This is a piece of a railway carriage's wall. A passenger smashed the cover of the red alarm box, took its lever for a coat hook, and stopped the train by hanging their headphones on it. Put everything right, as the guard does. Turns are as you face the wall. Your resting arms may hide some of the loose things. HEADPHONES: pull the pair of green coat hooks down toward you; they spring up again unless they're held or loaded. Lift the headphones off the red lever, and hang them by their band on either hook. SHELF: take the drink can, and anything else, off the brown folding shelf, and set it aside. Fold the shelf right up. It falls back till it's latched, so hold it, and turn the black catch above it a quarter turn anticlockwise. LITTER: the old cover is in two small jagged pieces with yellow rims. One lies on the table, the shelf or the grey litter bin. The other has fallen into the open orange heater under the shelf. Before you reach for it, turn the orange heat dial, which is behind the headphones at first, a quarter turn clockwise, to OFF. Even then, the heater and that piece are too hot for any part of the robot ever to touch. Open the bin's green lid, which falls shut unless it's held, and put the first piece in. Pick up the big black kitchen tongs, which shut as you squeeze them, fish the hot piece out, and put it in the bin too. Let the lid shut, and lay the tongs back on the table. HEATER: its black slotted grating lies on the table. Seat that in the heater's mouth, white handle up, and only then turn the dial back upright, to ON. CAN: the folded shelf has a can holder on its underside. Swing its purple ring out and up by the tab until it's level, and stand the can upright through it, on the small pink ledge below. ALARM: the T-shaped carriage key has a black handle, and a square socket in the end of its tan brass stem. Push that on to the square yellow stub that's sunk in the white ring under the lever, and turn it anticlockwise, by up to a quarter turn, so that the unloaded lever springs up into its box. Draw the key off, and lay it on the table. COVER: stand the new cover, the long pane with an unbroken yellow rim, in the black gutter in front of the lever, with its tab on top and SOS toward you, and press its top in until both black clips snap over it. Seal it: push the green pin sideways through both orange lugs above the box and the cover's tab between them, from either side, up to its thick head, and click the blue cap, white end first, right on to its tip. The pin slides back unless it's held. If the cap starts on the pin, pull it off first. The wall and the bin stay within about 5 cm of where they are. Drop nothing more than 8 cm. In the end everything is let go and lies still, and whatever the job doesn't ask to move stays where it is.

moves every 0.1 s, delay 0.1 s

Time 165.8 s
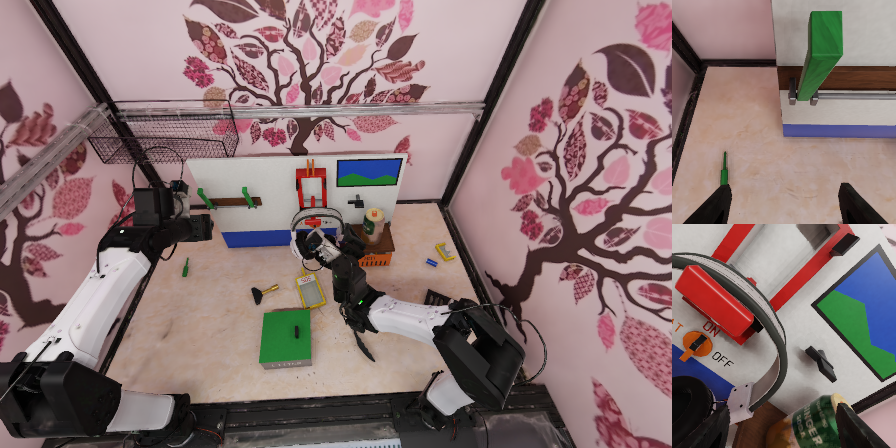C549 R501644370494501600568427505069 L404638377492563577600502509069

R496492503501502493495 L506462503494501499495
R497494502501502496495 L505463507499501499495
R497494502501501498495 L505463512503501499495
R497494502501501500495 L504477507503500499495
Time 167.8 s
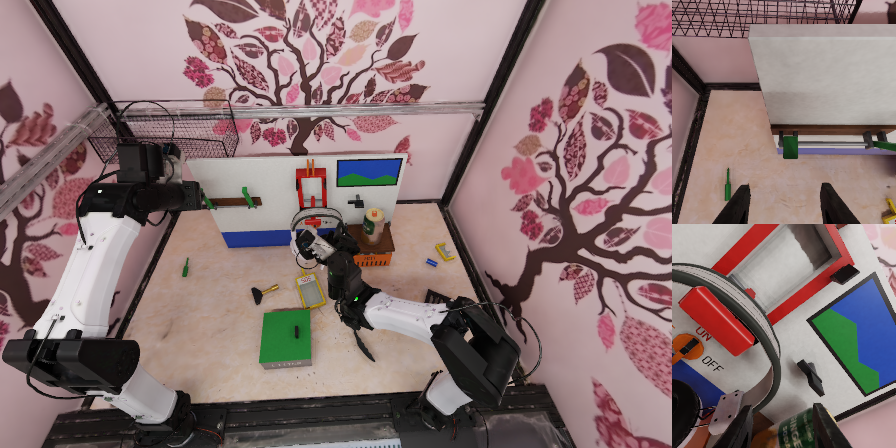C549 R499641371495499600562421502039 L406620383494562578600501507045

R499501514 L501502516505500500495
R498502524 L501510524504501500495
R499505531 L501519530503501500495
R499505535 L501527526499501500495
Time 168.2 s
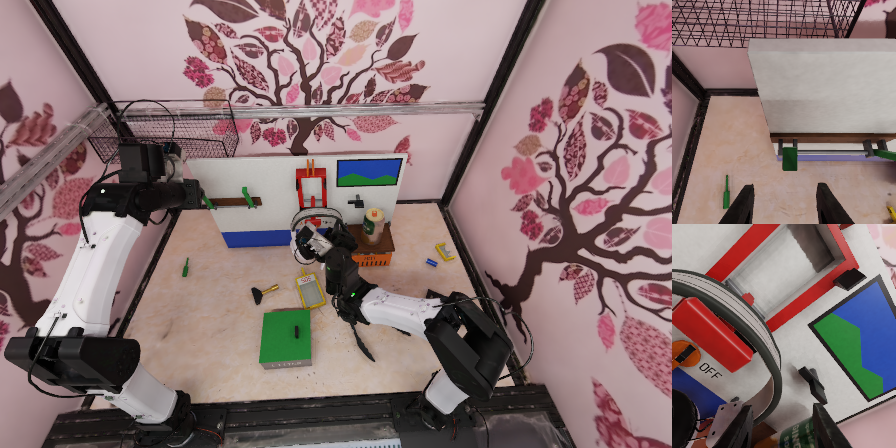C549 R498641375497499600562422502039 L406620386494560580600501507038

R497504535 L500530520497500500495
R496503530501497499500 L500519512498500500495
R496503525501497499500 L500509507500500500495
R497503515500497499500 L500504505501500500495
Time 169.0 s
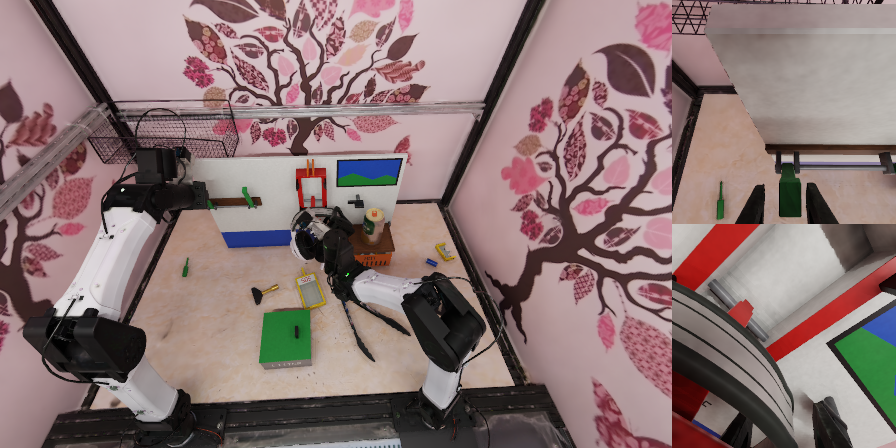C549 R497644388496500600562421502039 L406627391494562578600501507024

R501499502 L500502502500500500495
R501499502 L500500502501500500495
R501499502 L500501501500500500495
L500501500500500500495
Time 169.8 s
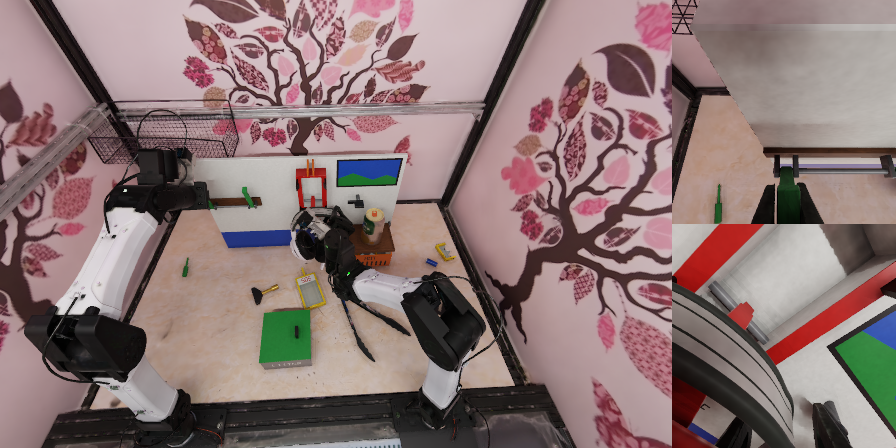C549 R497643389495499600561421502039 L406628392494562578600500507012

L500501499500500500495
L500500499500500500495
L500491501509500500509
L501482503518500500500
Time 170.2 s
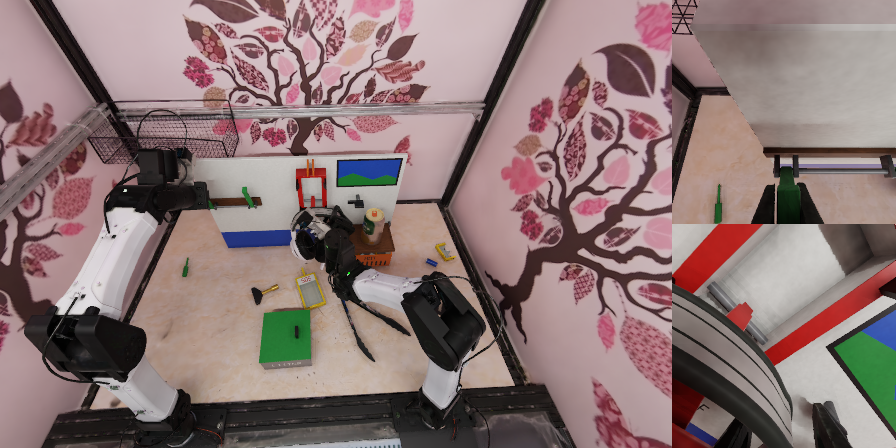C549 R497643389495499600561421502039 L406628392494562579600500507012

L501482498524500500500
L502480494527500500500
L502481490529500500500
L502481488530500500500
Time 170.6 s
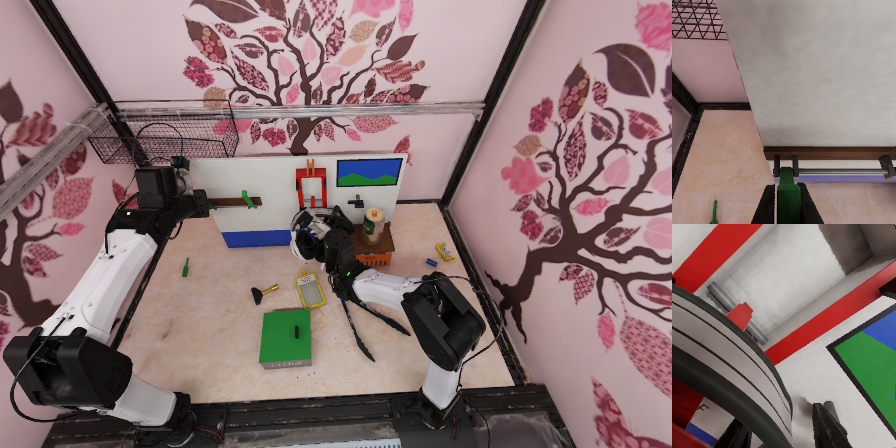C549 R497643389495499600561421502039 L406629390494550586600500507012

L502483486530500500500
L501485485529500500500
L501486484527500500500
L501488484526500500500
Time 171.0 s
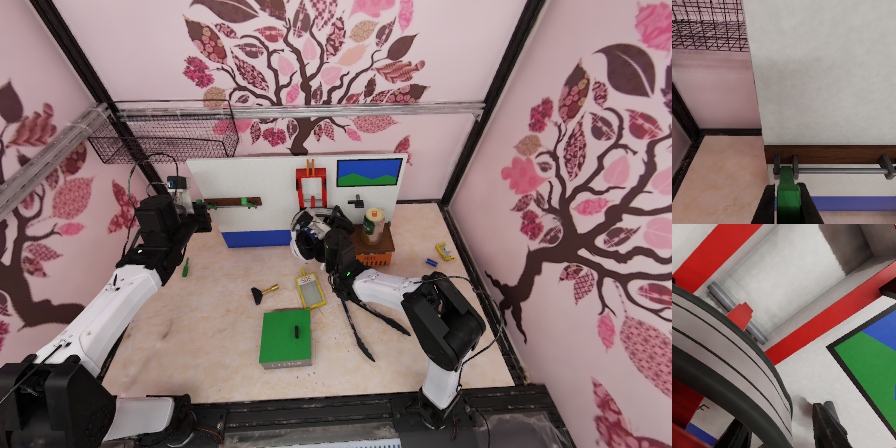C549 R497643389495499600561421502039 L407631385494525597600500507012

L501489485525500499500
L501489485525500499500
L501491486524500499500
L501494486523500500500
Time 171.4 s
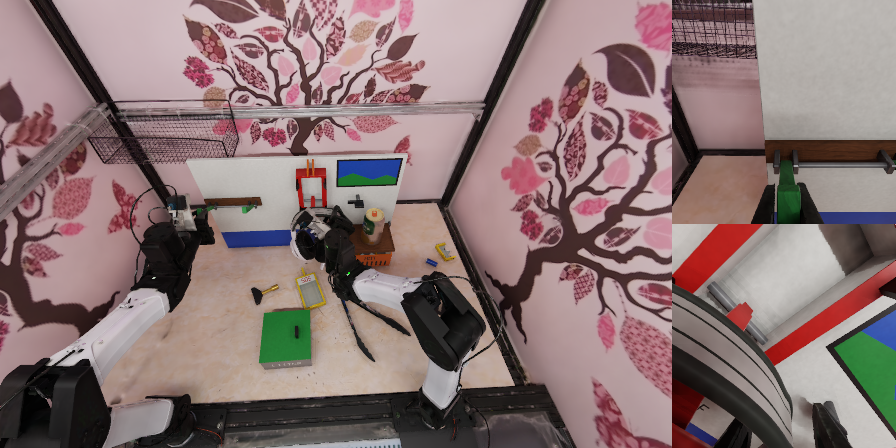C549 R497643389495499600561421502039 L407634381494505600600499506012

L501497488521500500500
L500499490520500500500
L500516494511500500500
L500533497501500500500
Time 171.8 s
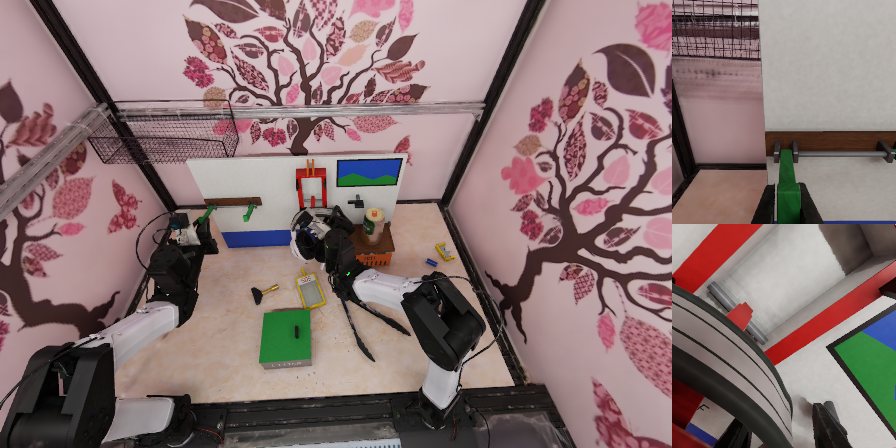C549 R497643389495499600561421502039 L407639379494490599600499506012

L500527498
L500519499496499500500
L500513499496499500500
L500512499496500500500
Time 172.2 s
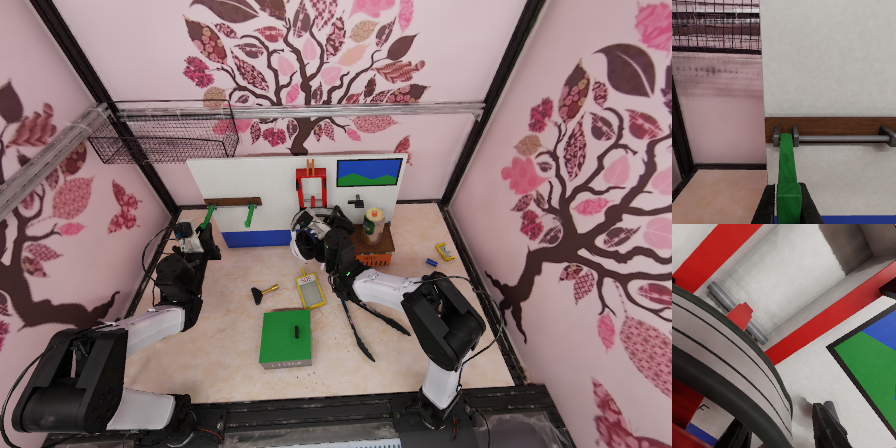C549 R497643389495499600561421502039 L407643378494487599600499506012

L500512499496500500500
L500512499496500500500
L500512499496500500500
L500511499496500500500
L500509500497500500500
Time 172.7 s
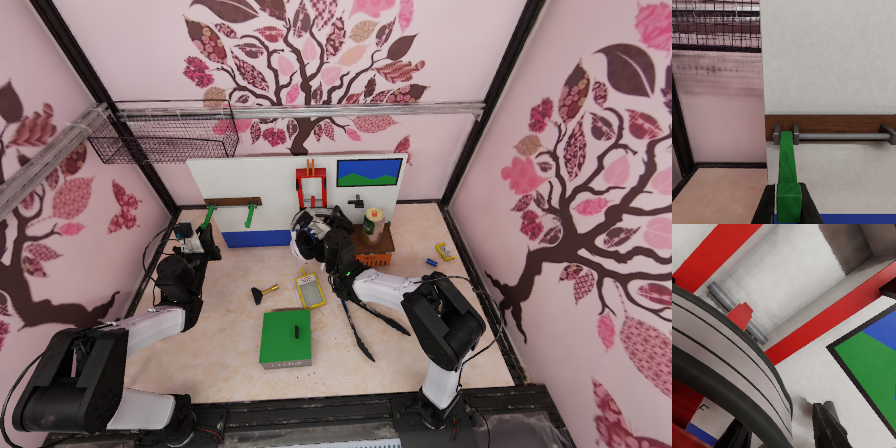C549 R497643389495499600561421502039 L407645378493488599600499507012

L500506500
L500506500
L500505500
L500505500
L500504500
L500504500
R500500500500500501460 L500504500
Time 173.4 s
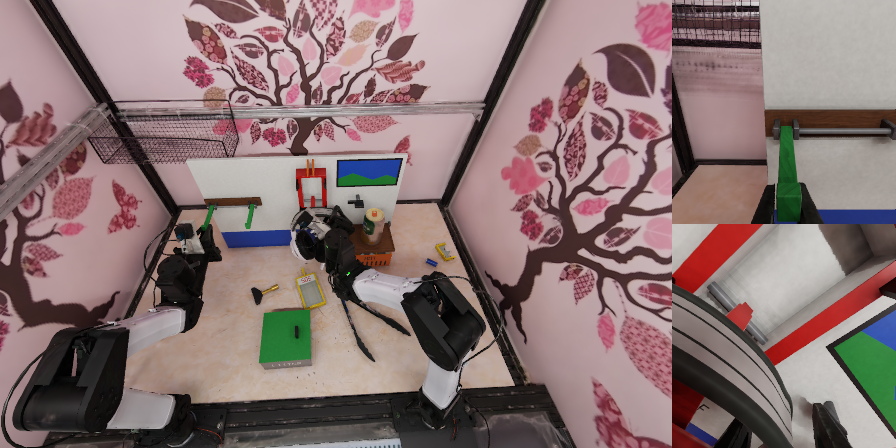C549 R497643389495499600561421502039 L407645378493489599600499507012

R500500500500500500460 L500504500
R500500500500500500484 L500504500
R499497499500500501491 L500504500
R500496499501500501491 L500504500
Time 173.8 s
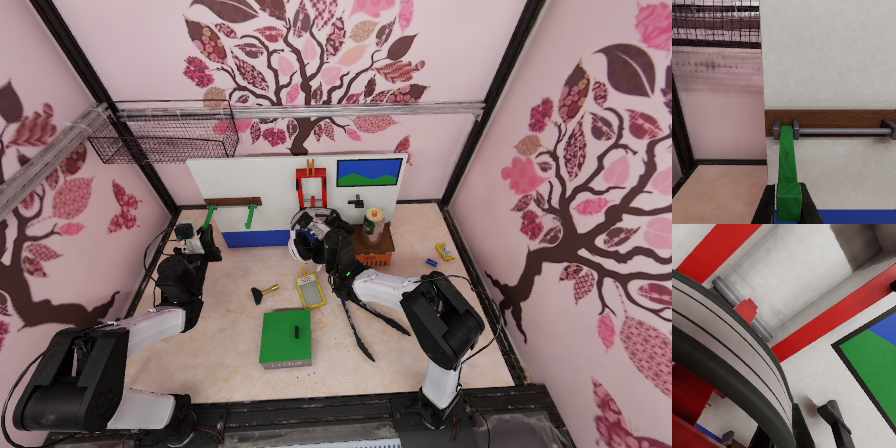C549 R497644389495500600561420503009 L407645378493489599600499507012

R500496499501500501491 L500504500
R500494499498500500491 L500504500
R500492498496500498491 L500504500
R501479495497500498491 L500504500
R502465492499500499491 L500504500
R504463477501501501491 L500504500
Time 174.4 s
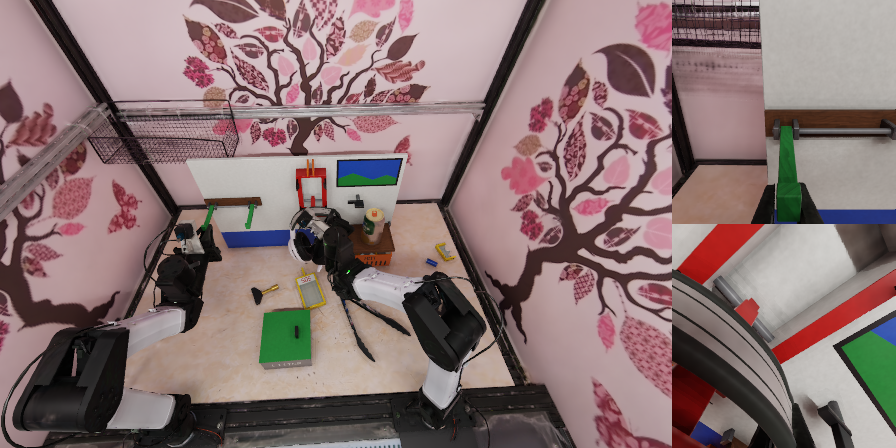C549 R497644389495503600559420506009 L407645378493489599600499507012

R504462465504501503491 L500504500
R503466462506501504491 L500504500
R502476458505501504491 L500504500
R501485457503503503491 L500504500
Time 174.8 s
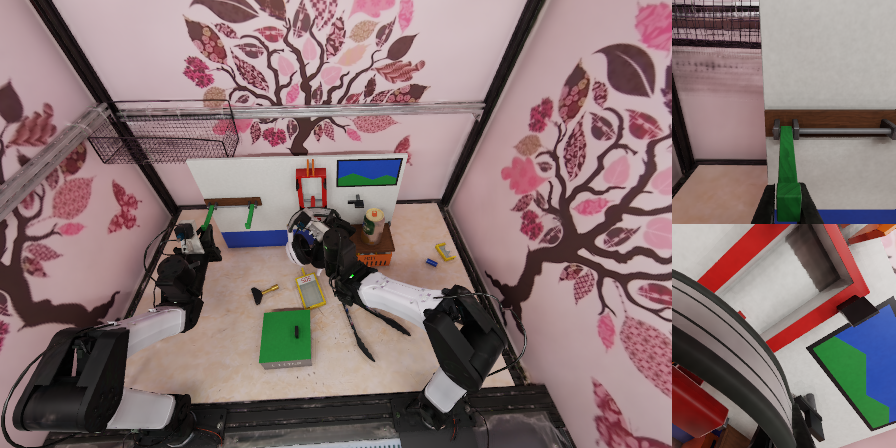C549 R497637381493502600559420506009 L407645378493489599600499507012

R502488462503503503491 L500504500
R490486468503503503491 L500504500
R482485475503504503491 L500504500
R480487480503504503491 L500504500
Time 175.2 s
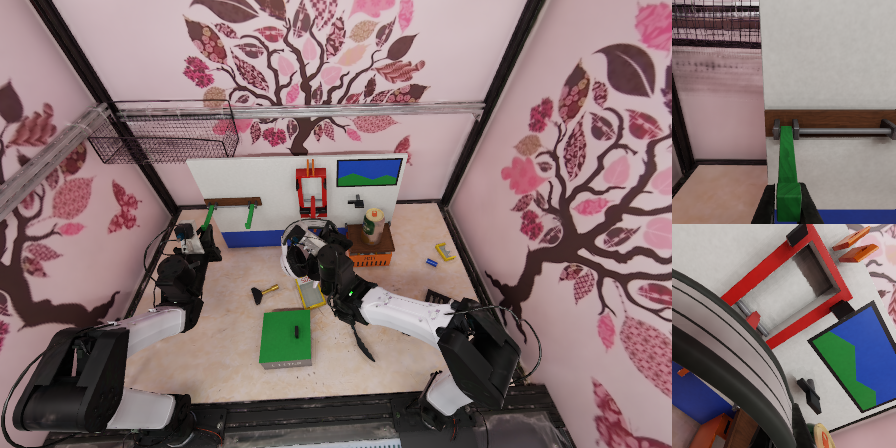C549 R493637370493502600559420506009 L407645378493489599600499507012

R473487488503504503491 L500504500
R468489496502504503491 L500504500
R470489500502504503491 L500504500
R467490498502503502491 L500504500
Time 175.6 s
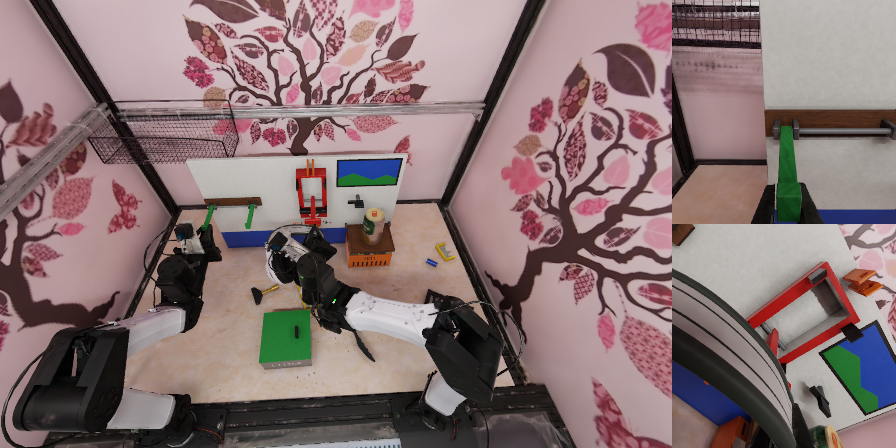C549 R482636365493502600559419506009 L407645378493489599600499507012

R466490498502503502491 L500504500
R468491498502503502491 L500504500
R466492500 L500504500
R465492502501503500491 L500504500
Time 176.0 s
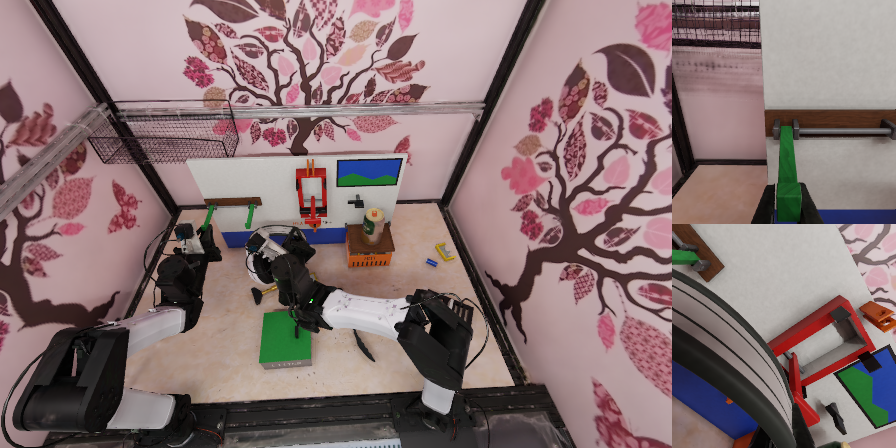C549 R470637365493501600560420505009 L407645378493489599600499507012

R469491503 L500504500
R471492510 L500504500
R474493518 L500504500
R479493529501502500491 L500504500
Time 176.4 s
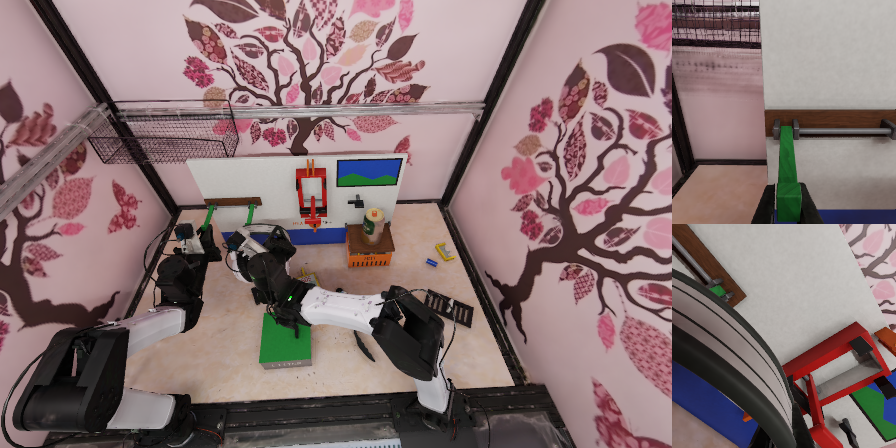C549 R459637367493501600560420505009 L407645378493489599600499507012

R485494535 L500504500
R493494537500501500491 L500504500
R496493536 L500504500
R495491528501499502491 L500504500
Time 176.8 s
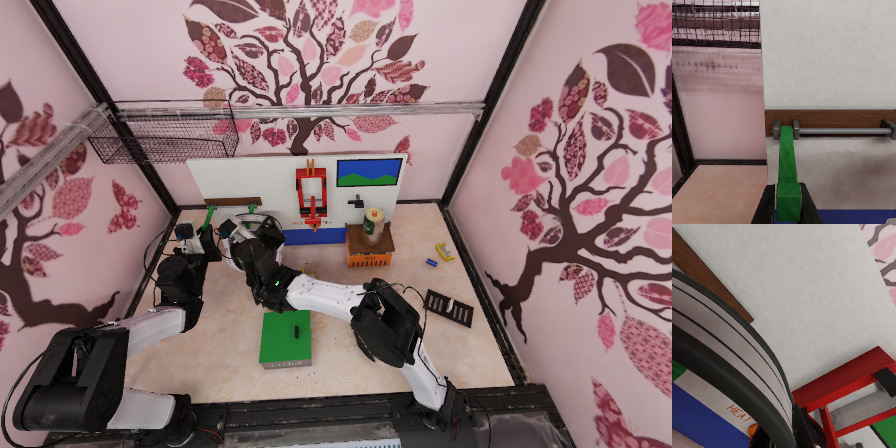C549 R453637378496501600560420503009 L407645378493489599600499507012

R493491521502498503491 L500504500
R493495514503498504491 L500504500
R494498510504499506491 L500504500
R496504505504499506491 L500504500
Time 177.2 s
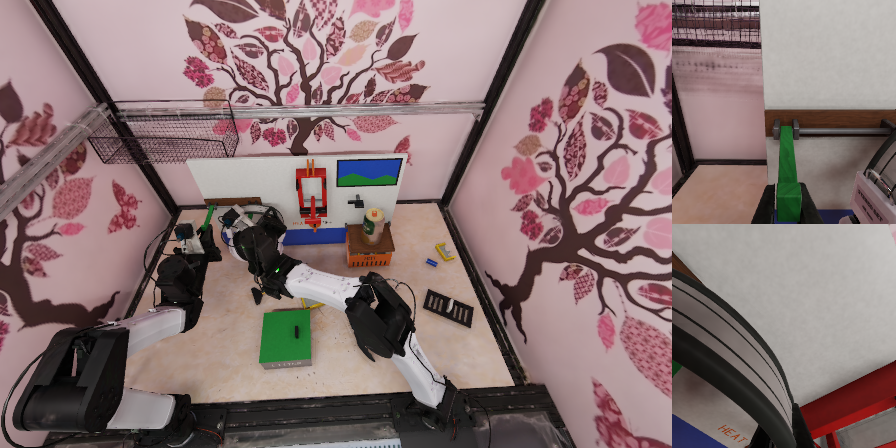C549 R452638385496501600560420503009 L407645378493489599600499507012

R497503502505499506491 L500504500
R498500499505499506491 L500504500
R499502499504499505491 L500504500
R500504499502500503491 L500504500
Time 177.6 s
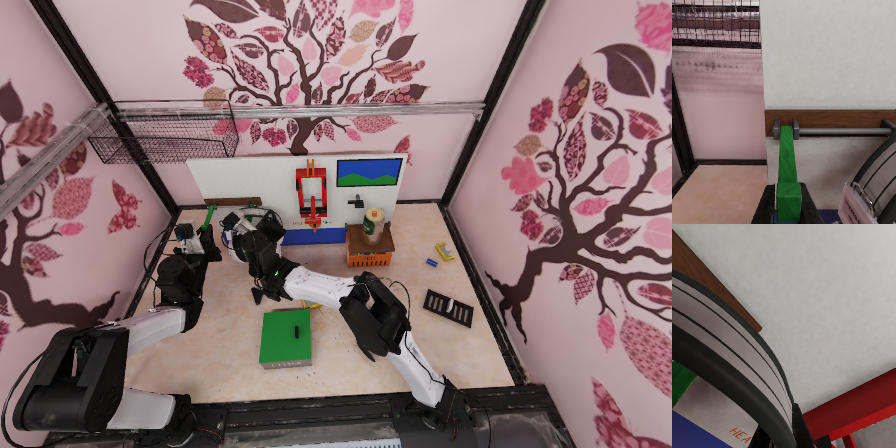C549 R451641386495499600562421502009 L407645378493489599600499507012

R499506500 L500504500
R500507499501500501491 L500504500
R500508500501500500491 L500504500
R500508500 L500504500
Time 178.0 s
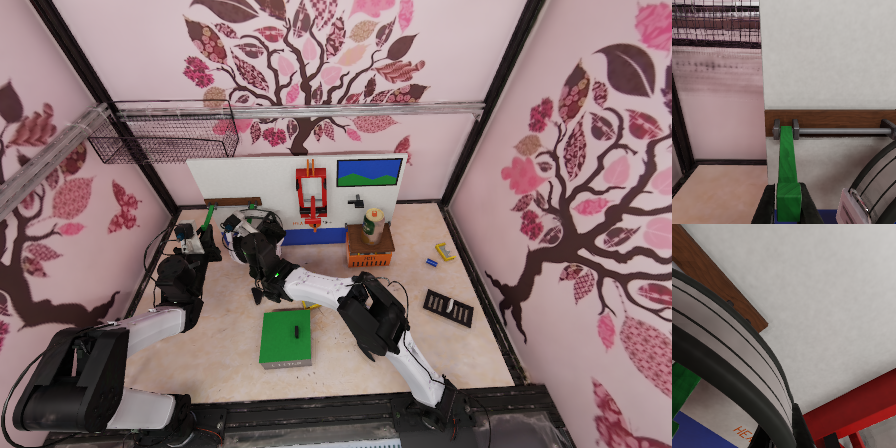C549 R451644386495500600561421503009 L407645378493489599600499507012

R500505500 L500504500
R500502499 L500504500
L500504500
R501497499 L500504500
